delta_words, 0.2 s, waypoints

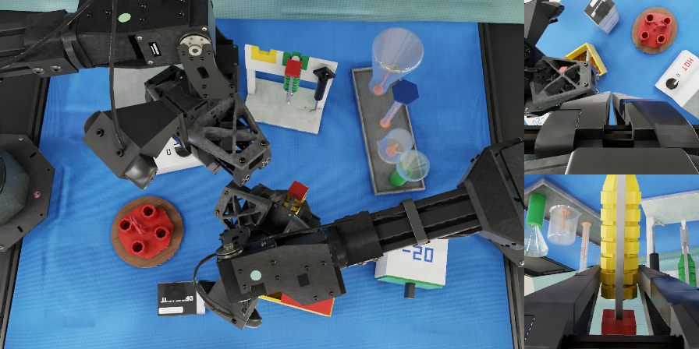R 46 636 139, 33 80 50, -86 3 52, 24. L -54 541 166, -3 96 -28, -71 17 68, 0. Camera 819, 1 96 27, 100 -1 0

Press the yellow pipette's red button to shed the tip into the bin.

R right 0 close 24 L left 29 up 6 away 11 tipaway 1 ccw 6
